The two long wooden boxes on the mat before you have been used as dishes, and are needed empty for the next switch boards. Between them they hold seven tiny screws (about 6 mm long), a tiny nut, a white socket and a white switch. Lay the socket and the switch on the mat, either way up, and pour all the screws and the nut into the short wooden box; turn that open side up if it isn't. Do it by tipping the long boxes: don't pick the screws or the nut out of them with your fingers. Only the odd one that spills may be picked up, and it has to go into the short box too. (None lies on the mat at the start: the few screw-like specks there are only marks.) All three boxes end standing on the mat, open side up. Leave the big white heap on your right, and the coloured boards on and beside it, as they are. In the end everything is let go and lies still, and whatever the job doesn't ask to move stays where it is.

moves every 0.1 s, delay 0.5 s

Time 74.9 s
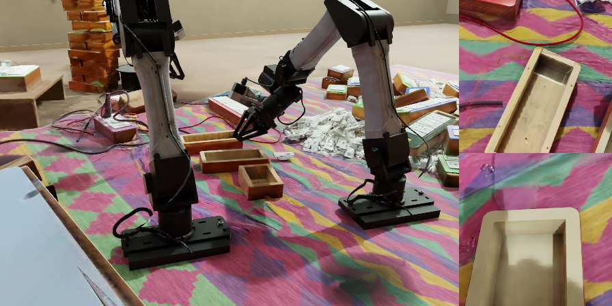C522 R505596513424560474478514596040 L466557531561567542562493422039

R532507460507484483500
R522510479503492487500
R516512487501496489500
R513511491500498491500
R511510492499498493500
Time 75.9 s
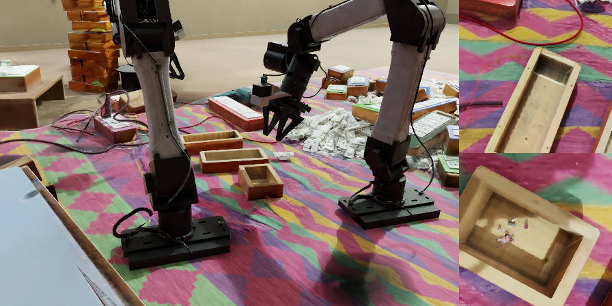C522 R526585484461588472436496577040 L466557531561567542562493422039

R501502499
hold
hold
hold
hold
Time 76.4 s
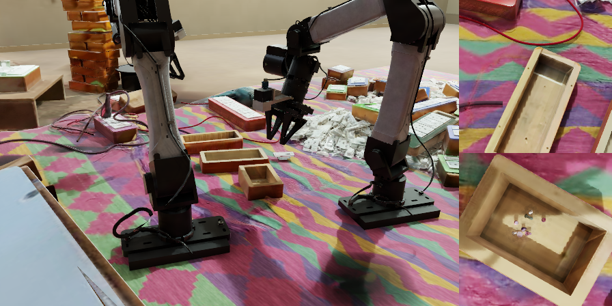C522 R528587482466590471434499575040 L466557531561567542562493422039

hold
hold
hold
hold
hold
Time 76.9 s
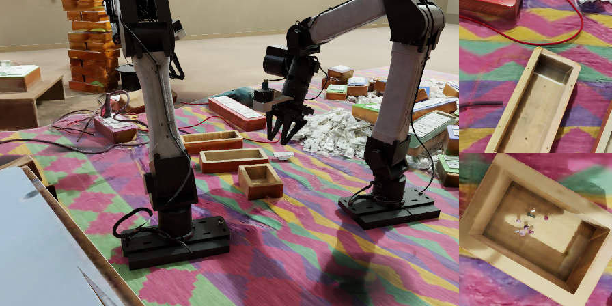C522 R528587482467590471434500575040 L466557531561567542562493422039

hold
hold
hold
hold
hold
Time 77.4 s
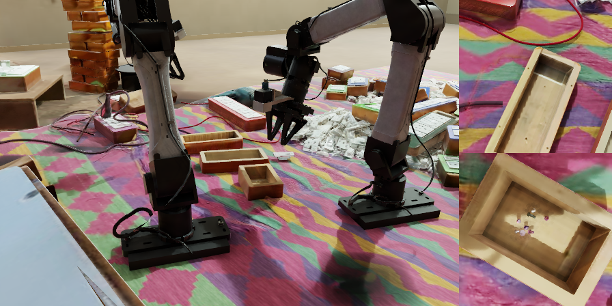C522 R528587482467590471434500575040 L466557531561567542562493422039

done
